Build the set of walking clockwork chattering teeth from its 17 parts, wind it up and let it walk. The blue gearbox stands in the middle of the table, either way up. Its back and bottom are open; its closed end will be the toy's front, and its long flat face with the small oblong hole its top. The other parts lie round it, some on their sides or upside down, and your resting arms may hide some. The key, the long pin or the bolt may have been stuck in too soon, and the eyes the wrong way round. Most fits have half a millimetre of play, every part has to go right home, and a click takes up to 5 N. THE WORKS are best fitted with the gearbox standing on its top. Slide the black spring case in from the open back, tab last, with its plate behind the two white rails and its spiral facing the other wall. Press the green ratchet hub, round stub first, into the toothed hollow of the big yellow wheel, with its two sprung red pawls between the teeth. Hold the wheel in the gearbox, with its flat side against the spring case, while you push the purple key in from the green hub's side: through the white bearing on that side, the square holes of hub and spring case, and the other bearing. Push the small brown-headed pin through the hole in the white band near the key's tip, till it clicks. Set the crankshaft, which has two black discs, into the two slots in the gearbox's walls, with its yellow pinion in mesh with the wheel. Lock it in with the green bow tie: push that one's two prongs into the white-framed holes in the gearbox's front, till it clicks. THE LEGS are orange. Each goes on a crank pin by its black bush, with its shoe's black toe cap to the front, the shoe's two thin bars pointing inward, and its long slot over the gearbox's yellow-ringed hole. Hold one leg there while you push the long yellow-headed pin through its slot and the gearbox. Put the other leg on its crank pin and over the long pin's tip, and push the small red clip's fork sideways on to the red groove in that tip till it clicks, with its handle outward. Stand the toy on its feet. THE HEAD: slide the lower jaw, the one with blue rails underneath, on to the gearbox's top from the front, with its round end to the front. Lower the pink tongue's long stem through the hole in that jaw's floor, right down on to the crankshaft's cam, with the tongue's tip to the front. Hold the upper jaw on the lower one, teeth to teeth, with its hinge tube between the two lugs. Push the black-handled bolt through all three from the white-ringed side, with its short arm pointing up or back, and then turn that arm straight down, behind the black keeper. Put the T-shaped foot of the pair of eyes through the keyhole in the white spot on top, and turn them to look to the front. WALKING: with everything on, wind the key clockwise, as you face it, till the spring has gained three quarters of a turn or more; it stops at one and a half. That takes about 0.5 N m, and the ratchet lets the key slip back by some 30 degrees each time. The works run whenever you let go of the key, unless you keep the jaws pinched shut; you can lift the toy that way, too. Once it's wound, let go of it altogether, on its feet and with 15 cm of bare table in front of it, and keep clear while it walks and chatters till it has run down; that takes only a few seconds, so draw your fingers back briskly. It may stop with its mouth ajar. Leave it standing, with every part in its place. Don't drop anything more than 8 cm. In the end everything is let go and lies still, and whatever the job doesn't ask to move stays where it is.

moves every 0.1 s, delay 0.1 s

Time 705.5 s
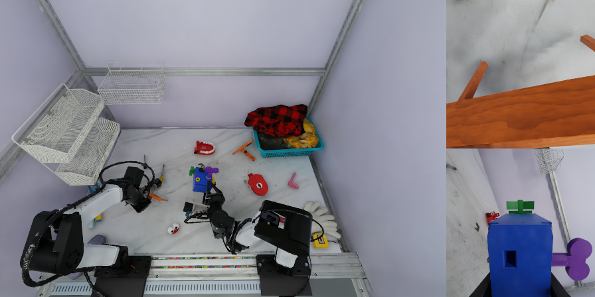C552 R485683343471503596529405512046 L413718337499598518573513432020

L505510501500503498490
L505506501501503498490
L505503501501503498490
L504501500501503498490
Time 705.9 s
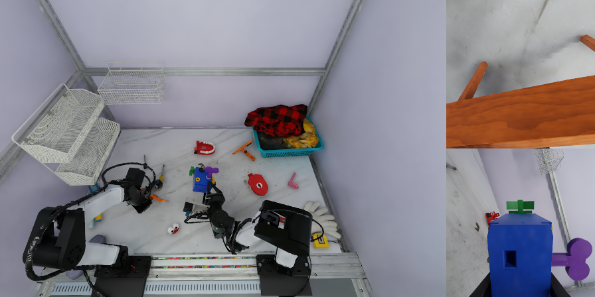C552 R485683343471503596529405512046 L413721337499598518572513432020

L504501500500503498490
L504501499500503498490
L504501499500503498490
L503501499500502498490
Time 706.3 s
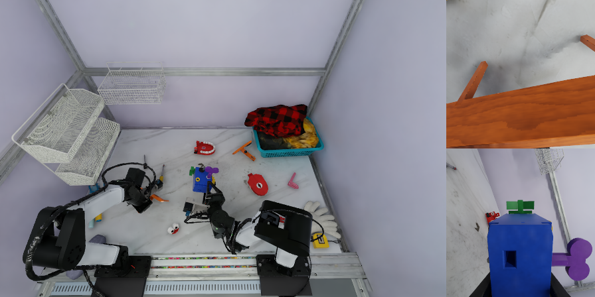C552 R485683343471503596529405512046 L413721338500598518572513432020

L502501499
hold
hold
hold
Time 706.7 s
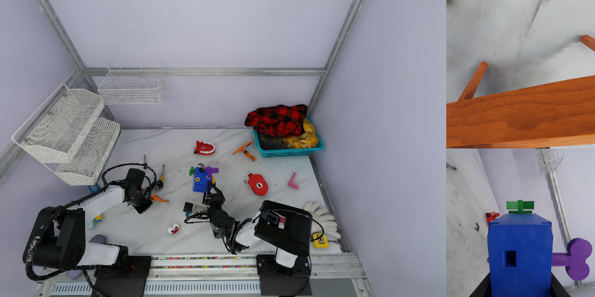C552 R485683343471503596529405512046 L414721337501598518571512430020

hold
L500499500500500500516
L500499500500500500516
L500499500500500500514
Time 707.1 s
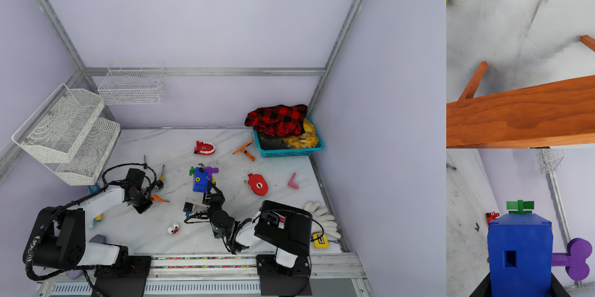C552 R485683343471503596529405512046 L414721337502598518571512430027

hold
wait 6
L500493499
L499486498
L499479497
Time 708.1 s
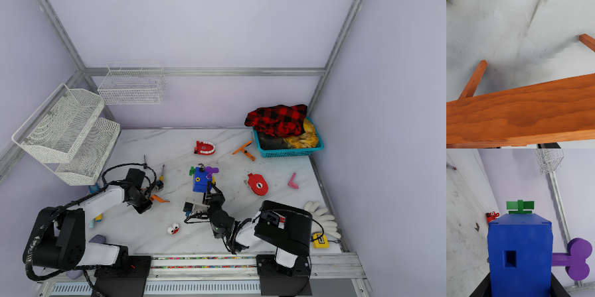C552 R485683343471503596529405512046 L414721337502598517571511430034

L500474498
L500474498
L499477496501500500500
L496485493504501495500
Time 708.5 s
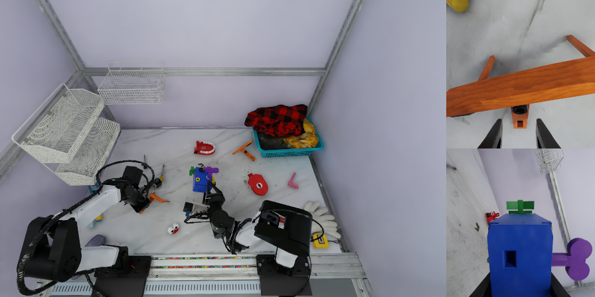C552 R485683343471503596529405512046 L414714336502598519571512430034

L494492492509502491500
L491500491513503487500
L492506489515505484500
L495506494518507482500
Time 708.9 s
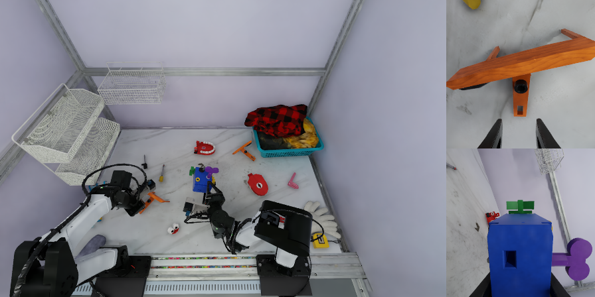C552 R485683343471503596529405512046 L410712332510596527572512432034

L497503498521508481500
L498501500523510481500
L499500500524511482500
L504497503520511487500
